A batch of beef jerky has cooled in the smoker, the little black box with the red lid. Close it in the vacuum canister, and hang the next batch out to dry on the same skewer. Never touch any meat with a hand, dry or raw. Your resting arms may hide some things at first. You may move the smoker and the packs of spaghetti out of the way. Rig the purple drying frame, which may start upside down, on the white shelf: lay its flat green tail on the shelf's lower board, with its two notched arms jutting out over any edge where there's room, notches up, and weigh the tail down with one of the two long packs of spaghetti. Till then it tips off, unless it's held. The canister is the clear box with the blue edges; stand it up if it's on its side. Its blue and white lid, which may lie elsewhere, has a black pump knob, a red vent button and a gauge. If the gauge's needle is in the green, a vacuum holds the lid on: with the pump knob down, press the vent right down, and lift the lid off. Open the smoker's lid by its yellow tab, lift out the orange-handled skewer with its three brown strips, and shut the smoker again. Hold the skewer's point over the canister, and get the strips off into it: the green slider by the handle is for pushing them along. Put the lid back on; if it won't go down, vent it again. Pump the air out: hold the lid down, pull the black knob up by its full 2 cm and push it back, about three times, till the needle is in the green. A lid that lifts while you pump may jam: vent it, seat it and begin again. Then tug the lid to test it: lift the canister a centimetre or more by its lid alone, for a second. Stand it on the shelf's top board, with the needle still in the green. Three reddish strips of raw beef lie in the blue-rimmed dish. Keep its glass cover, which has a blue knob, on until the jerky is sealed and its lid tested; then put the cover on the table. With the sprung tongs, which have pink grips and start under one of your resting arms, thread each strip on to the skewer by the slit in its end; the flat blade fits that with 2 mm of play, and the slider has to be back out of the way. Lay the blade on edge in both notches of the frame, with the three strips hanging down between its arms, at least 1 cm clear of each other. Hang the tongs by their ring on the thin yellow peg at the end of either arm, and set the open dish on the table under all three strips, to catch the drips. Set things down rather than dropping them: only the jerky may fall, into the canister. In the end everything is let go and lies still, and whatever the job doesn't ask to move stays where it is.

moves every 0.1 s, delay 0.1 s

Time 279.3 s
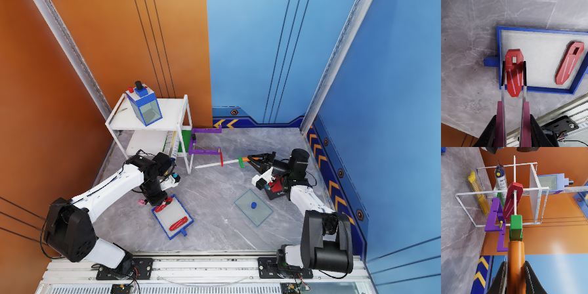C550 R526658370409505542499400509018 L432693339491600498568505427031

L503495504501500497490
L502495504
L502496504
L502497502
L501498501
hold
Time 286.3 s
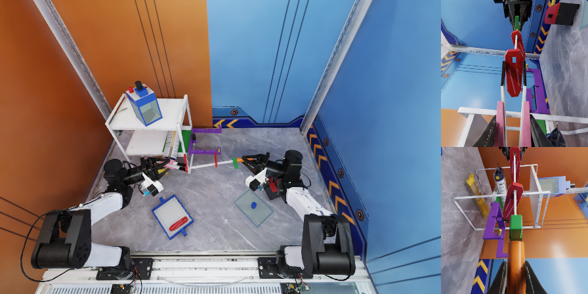C550 R520658368409505542498400509018 L449658364592498538506600493031

R493500497 L507501496500502500490
R495500497 L505501497
R494500497500498499490 L505501496500502499490
R496501498500498499490 L504501497499502499490
R497501499 L503501498
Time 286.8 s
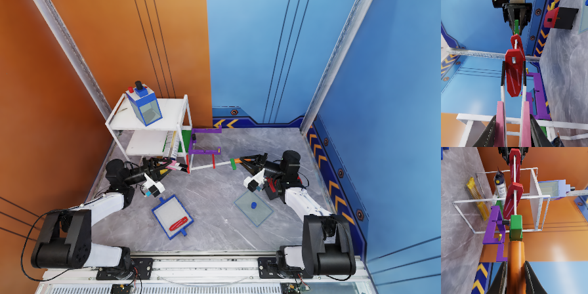C550 R518658367409505540498400508018 L451658363593497536505600493031

R498501499 L502501498
hold
hold
hold
hold
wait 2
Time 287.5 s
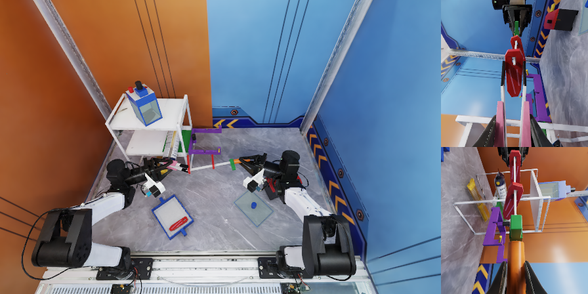C550 R517658367408505540498400509018 L452659363594497535506600493031

hold
hold
hold
hold
hold
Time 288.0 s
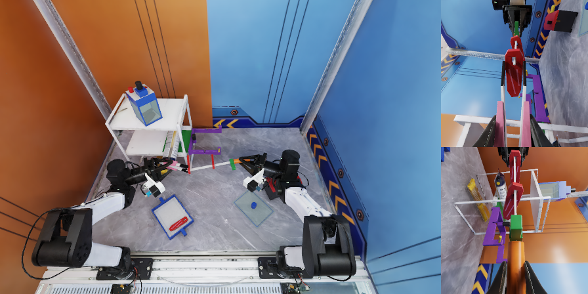C550 R517657367408506540498400509018 L452659363594497535506599491031

hold
hold
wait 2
R494501499
R488501498
R482501497
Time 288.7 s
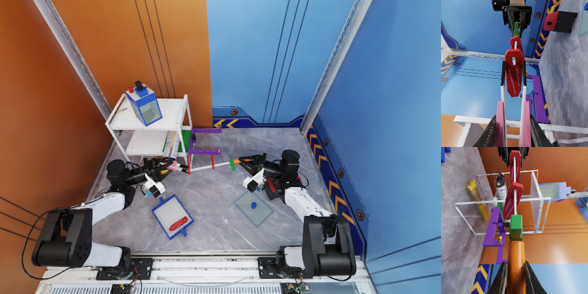C550 R516657367408506539497400509018 L452659363594497534506599491031

R479501497
R479500496
R481500497
R485501497500503501490
R492502499499503501490
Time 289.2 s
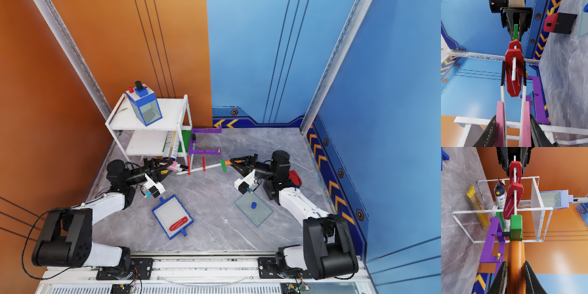C550 R508657365407506537497400508017 L452659362594497533506599492031

R494502499499503501490
R495503499499503502490
R493503499498503502490
R493503498498503502490
R493503498498503502490
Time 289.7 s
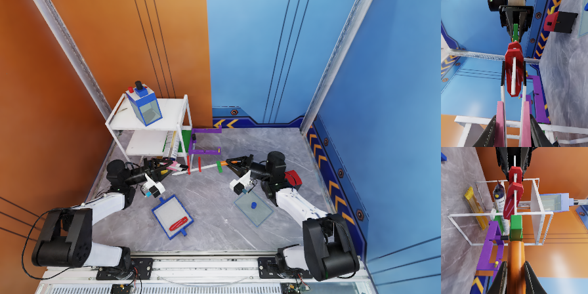C550 R504657364407506537496400507017 L452659363594497534506599492031

R494503499498503502490
R497503499498503502490
R500503500498503502490
R502503500497502502490
R502503500497502502490
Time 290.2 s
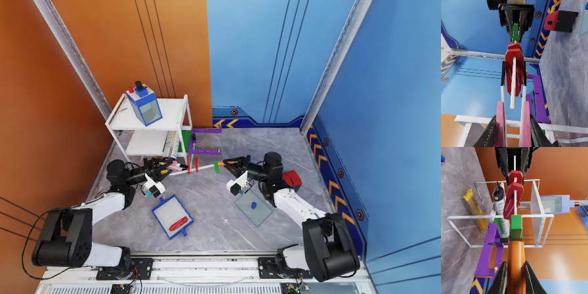C550 R501657364407506538496400506017 L452659363594497535506599492031

R502503500497502502490
R502503500497502502490
R502502500498502501490
R502501500
hold
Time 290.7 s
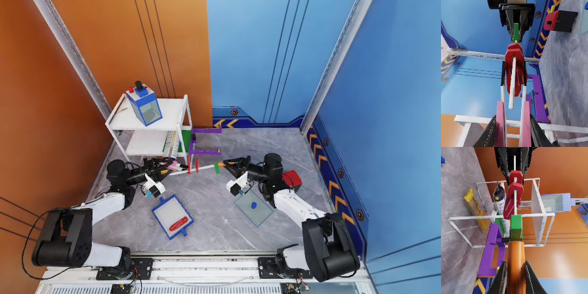C550 R502658364408506538497400509017 L452659363594497535506599492031

hold
hold
hold
hold
L500499500501500500514
hold
